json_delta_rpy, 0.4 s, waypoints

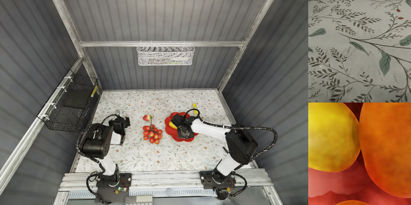R 258 -151 52, 26 -18 -95, -2 -98 18, 48. L 394 329 57, 87 28 -41, 26 -96 -11, 96. Camera -126 70 876, 64 -1 -77, -2 -100 0

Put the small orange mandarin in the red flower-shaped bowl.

{"right": {"position": {"x": 9.5, "y": 7.9, "z": -17.0}, "rotation": {"roll": 1.7, "pitch": -0.7, "yaw": 1.0}, "grip": 0.25}, "left": {"position": {"x": 0.0, "y": 0.1, "z": 0.0}}}
